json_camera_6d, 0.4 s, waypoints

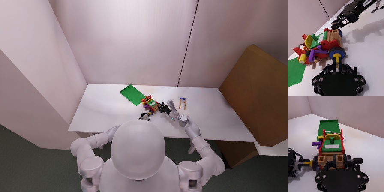R 141 89 1253, -64 -43 64, 75 -50 42, 18. L 41 164 1253, 66 -42 63, 58 81 -7, 7. Camera 1109, -1 -63 -78
{"right": {"position": [0.141, 0.089, 1.253], "rotation": [-0.138, -0.754, -0.642, 0.755, -0.500, 0.425], "gripper": 0.018}, "left": {"position": [0.041, 0.164, 1.253], "rotation": [0.478, -0.410, -0.777, 0.580, 0.812, -0.071], "gripper": 0.007}}

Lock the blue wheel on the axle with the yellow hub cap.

{"right": {"position": [0.140, 0.089, 1.253], "rotation": [-0.138, -0.754, -0.642, 0.755, -0.500, 0.425], "gripper": 0.004}, "left": {"position": [0.041, 0.165, 1.252], "rotation": [0.611, -0.203, -0.765, 0.489, 0.857, 0.163], "gripper": 0.000}}
